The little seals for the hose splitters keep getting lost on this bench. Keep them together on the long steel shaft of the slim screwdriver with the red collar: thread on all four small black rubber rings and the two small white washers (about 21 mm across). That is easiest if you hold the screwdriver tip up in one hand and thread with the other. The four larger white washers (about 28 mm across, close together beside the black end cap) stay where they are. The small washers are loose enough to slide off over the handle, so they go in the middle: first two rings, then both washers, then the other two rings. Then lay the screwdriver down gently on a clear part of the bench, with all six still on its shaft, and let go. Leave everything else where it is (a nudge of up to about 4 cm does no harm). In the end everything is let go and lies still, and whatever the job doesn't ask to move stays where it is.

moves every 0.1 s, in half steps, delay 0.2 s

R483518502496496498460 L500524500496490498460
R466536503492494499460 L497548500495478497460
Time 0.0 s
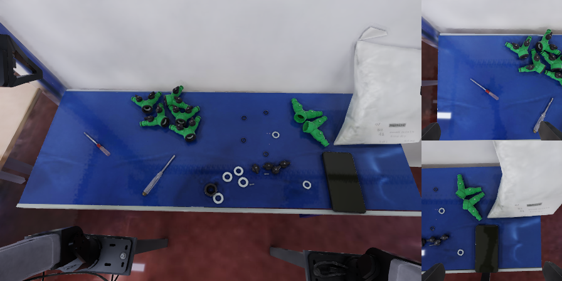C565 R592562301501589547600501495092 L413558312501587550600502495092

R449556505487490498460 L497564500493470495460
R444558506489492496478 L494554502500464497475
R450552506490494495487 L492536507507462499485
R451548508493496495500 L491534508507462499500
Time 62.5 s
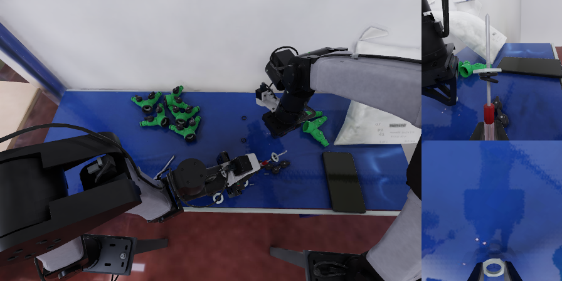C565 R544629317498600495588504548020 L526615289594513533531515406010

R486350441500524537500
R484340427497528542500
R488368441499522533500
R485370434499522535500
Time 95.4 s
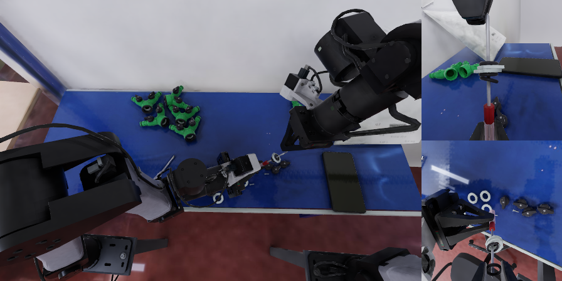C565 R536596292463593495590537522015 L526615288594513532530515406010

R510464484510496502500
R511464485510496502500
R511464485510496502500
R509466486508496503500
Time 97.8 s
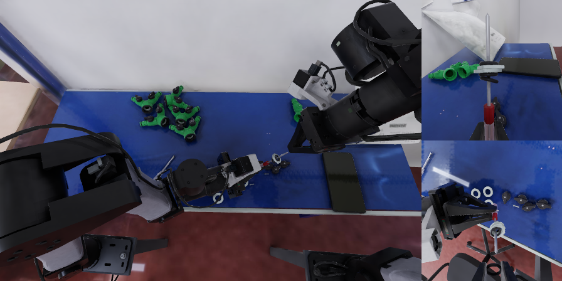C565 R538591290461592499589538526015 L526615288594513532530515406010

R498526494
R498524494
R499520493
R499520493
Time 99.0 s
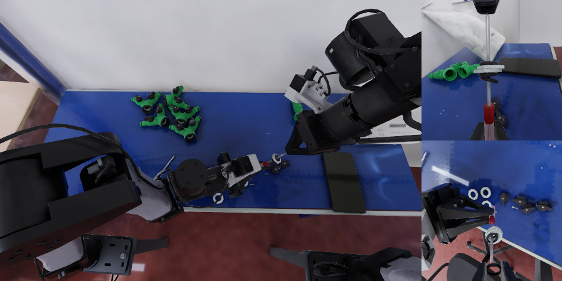C565 R538594290462592497589538525015 L526615288594513532530515406010

R495504497500498500500
R490510495500496500500
R489514496
R490514501503496500500
R494510502
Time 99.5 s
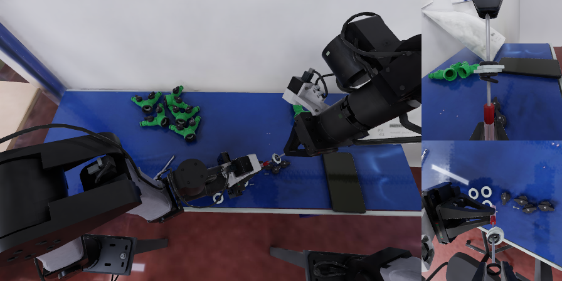C565 R537596289462592496589538526015 L526615288594513532530515406010

R494510502
R494510502504498502500
R491514502
R494510502
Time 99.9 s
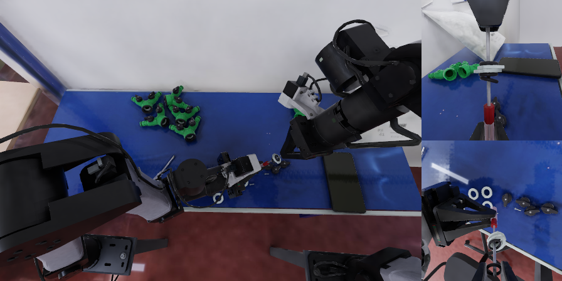C565 R536598289462592496588538528015 L526615288594513532530515406010

R496502501
hold
hold
hold
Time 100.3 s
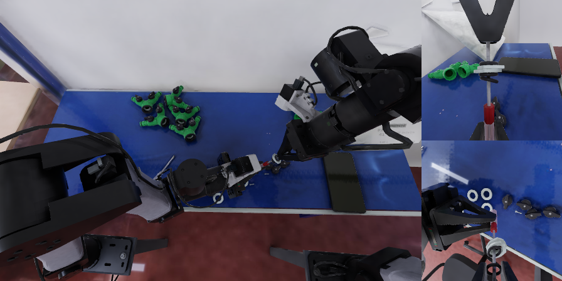C565 R535600289462592497588538529015 L526615288594513532530515406010

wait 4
R500498500500500500527
R500498500500500500527
R500498500500500500516
hold
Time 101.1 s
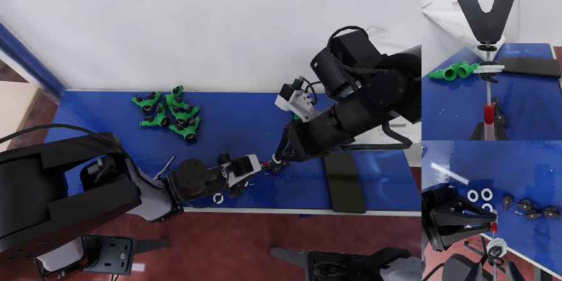C565 R535600289462592497588538529040 L526615288594513532530515406010

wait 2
R510474499
R518452500
R545442506510502494500
R569444506517502486500
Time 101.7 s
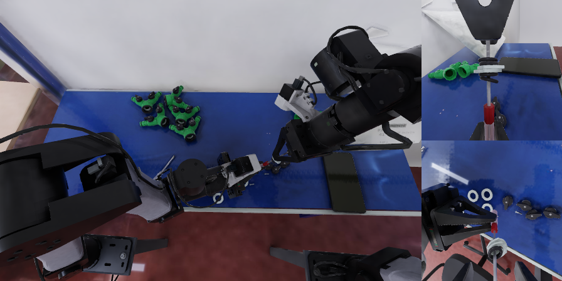C565 R535598290461592497588538529040 L526615288594513532530515406010

R594462501522504476500
R606474503528504468500
R588484503525502471500
R590492503526504466500 L489502509495498512491
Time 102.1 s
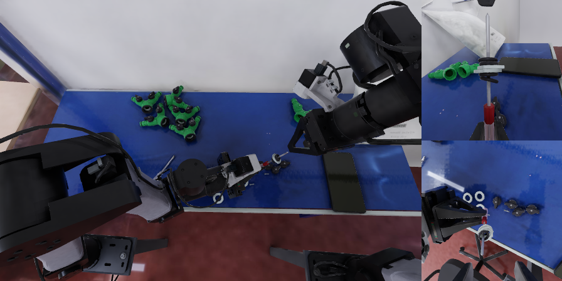C565 R544591292466594508591530529040 L526615288594513532530515406010

R599502504524504463500 L477504520488498523491
R589504505521504466500 L476502521490498525491
R583500510522504468500 L468504528486498533491
R576498514523502469500 L466524525480502544491
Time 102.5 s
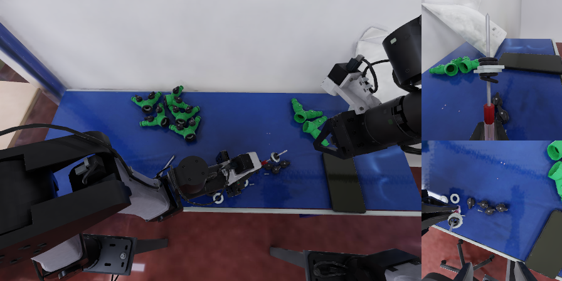C565 R556589291478595520595516528040 L524613291592518535533514407010

R558500515519502476500 L461530526477504552491
R543498516514500483500 L457528527476504555491
R524498516508498488500 L453536519475506559491
R520500514506500489500 L448546513472508562491
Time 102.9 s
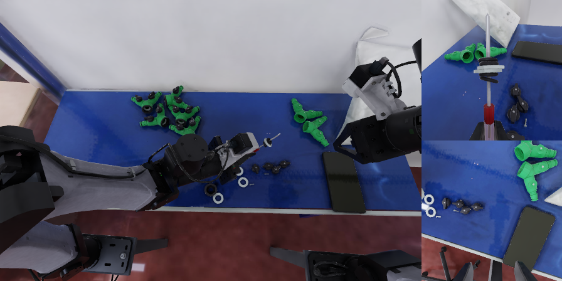C565 R563588291486595527596506528040 L520612299586536537535512407010

R518500511506500492500 L444548509469508562491
R518500511506500492500 L441546506469508562491
R515502508505500493500 L443544499467510560491
R510500505 L446542496467510560491
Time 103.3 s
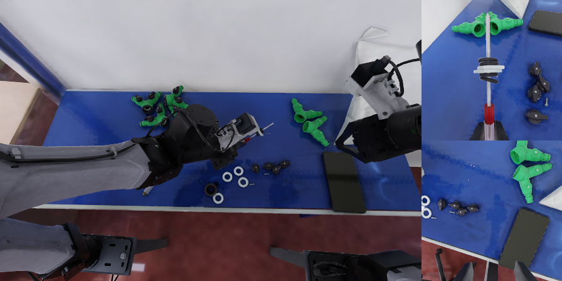C565 R564588292488595529596503529040 L515615306572560534535510407010

R505500503 L450556491466508561491
L447574485463506564491
L445590479463504567491
L442586479464502566491
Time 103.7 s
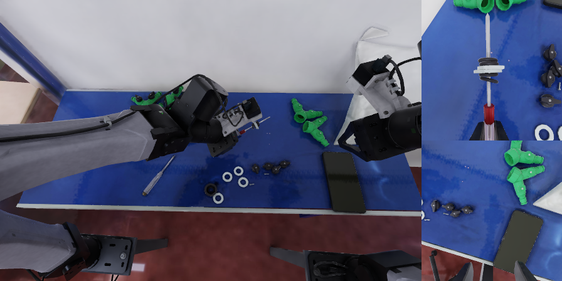C565 R566589293491595530596500529040 L513616310558577526532508406010

L449566478472502551491
L453556477476504542491
L458550473481504536491
L468546478482504531491
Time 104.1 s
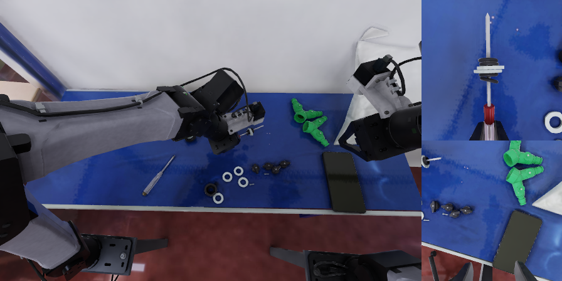C565 R566588293491595530596500529040 L509624310539590518532505405010

L470542478482504529491
L475538477486506523491
L477536477487506519491
L476538476489506515491
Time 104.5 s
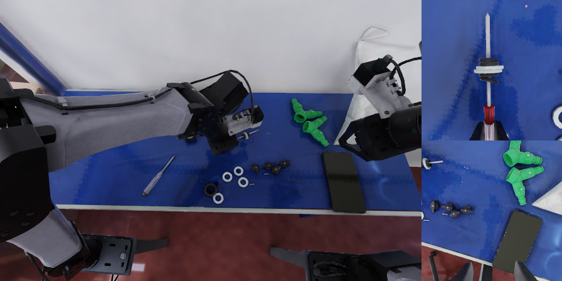C565 R566588293491595530596500529040 L508627311532594515533504406010

L477536477488506513491
L479534476489506512491
L481532475489506512491
L481532475489506512491
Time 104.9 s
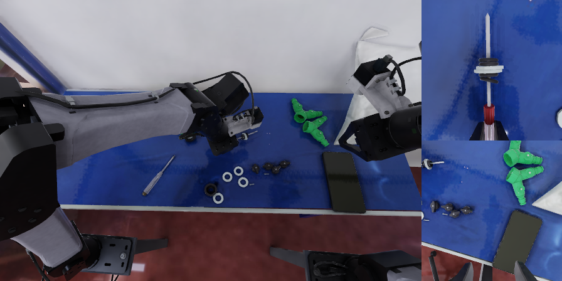C565 R566588293491595530596500529040 L508628310530594515533504406010

L479532476489506512491
L479530476489506512491
L480528477489506512491
L482522479491506511491
L486512483492504507491
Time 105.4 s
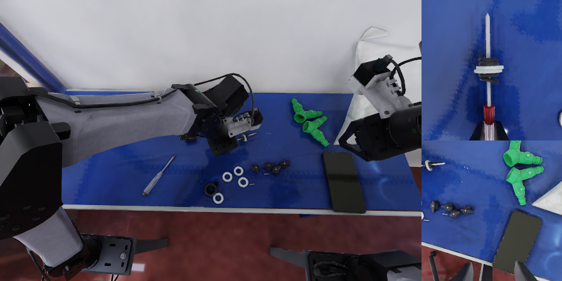C565 R566588293491595530596500529040 L507631310528595513532503405010

L492506488495502504491
L496500493
L499500496
hold
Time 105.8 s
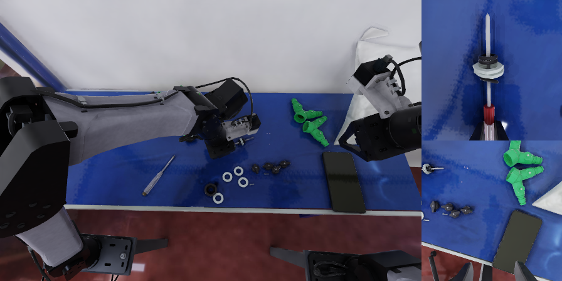C565 R566588293491595530596500529040 L505632308526596511530502405010

hold
L499500496
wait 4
L499498498500500500523
L499498498500500500523
L500498500500500500518
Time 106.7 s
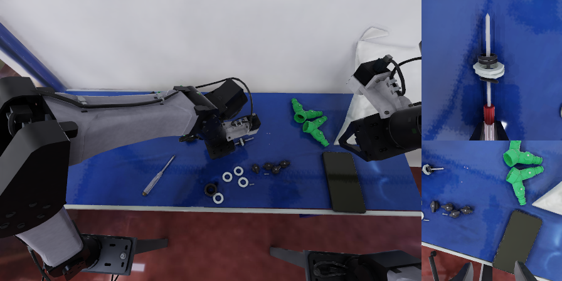C565 R566588293491595530596500529040 L505632308526596510530502405014

L507494505
L507494505
L507494505
L505472506
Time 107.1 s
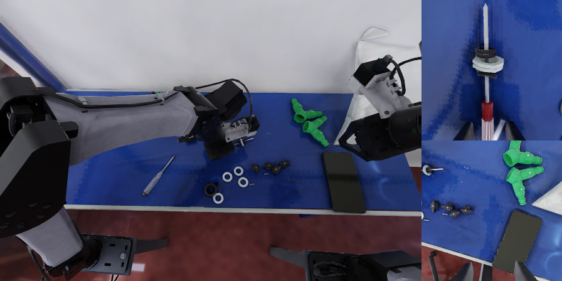C565 R566588293491595530596500529040 L504633307525597509530501405032

L505452506
L497414503
L491380502503500495500
L491372502506500492500
L490382501506500492500
L490422501503500495500
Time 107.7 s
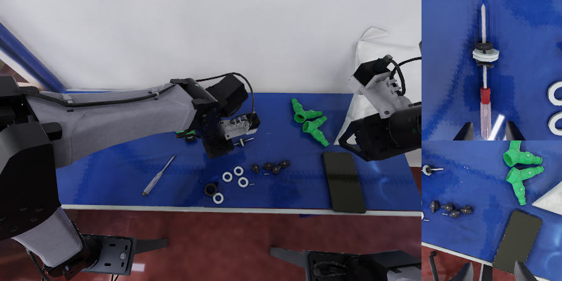C565 R566588293491595530596500529040 L503623306524597508530500405032

L491456502
L494470505
L499470511506500495500
L503468513508500493500
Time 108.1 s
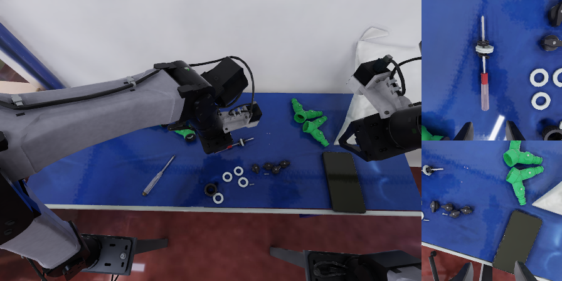C565 R566588293491595530596500529040 L502618305523597507530500405032

L505468514506500492500
L505468514506500492500
L505472512506500492500
L504482505505500496500
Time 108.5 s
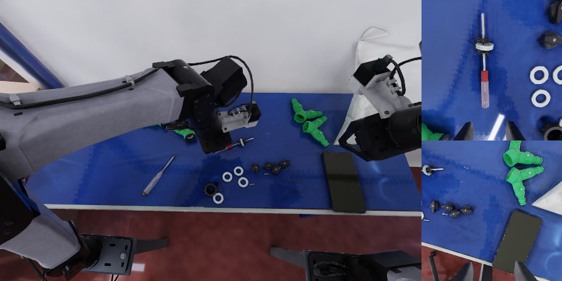C565 R566588293491595530596500529040 L502616306524597508530500405032

L503494500
hold
L503504500
L503504500
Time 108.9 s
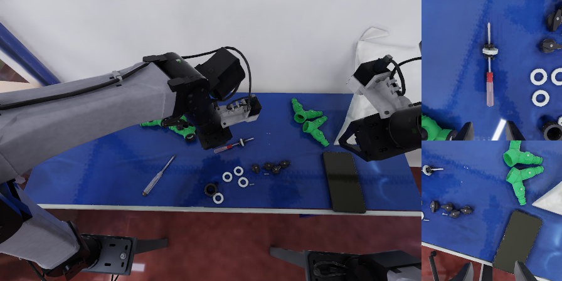C565 R566588293491595530596500529040 L502613307526596510530501405032

L502504499
L502506499
L502506499
L500506497
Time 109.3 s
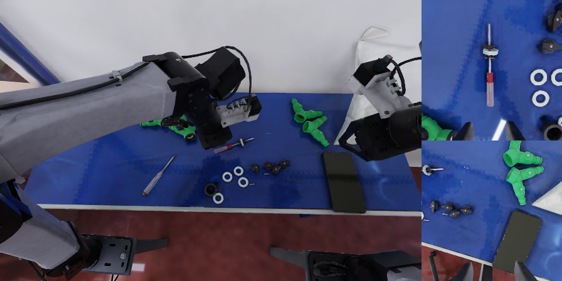C565 R566588293491595530596500529040 L502613307526596510530502405032

L499506498
L499506498
L499506498
L499506498
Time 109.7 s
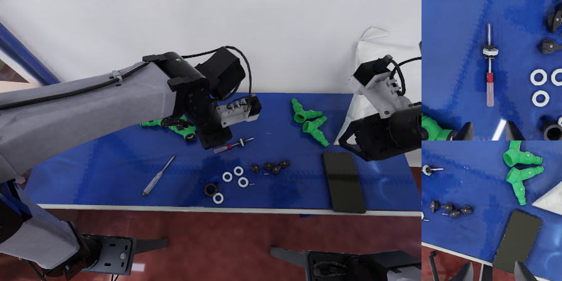C565 R566588293491595530596500529040 L502613307526596510530502405032

L497506500
L497506500
L497506500
L499506498
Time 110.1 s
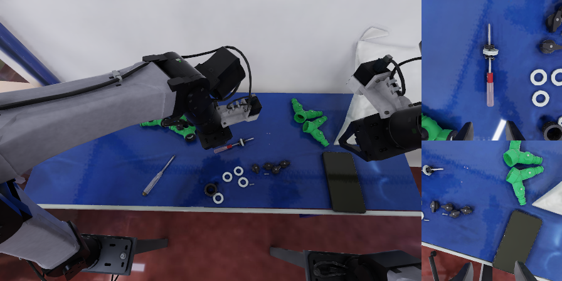C565 R566588293491595530596500529040 L502613307526596510530502405032

L497506500
L497506500
L497506500
L499506498
done
